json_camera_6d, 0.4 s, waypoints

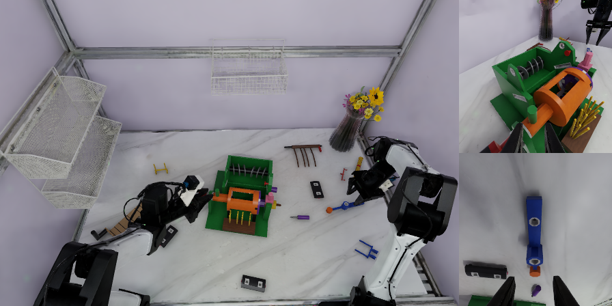R 436 156 930, -24 66 71, 25 75 -61, 37. L -72 131 841, 76 -29 58, 61 63 -48, 23. Camera 878, 0 -64 -77
{"right": {"position": [0.436, 0.156, 0.930], "rotation": [0.937, -0.033, 0.347, 0.253, 0.748, -0.614], "gripper": 0.037}, "left": {"position": [-0.072, 0.131, 0.841], "rotation": [0.228, -0.723, -0.652, 0.609, 0.628, -0.484], "gripper": 0.023}}

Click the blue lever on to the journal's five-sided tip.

{"right": {"position": [0.428, 0.174, 0.948], "rotation": [0.935, -0.013, 0.354, 0.245, 0.746, -0.619], "gripper": 0.038}, "left": {"position": [-0.072, 0.131, 0.841], "rotation": [0.228, -0.722, -0.653, 0.609, 0.629, -0.483], "gripper": 0.024}}
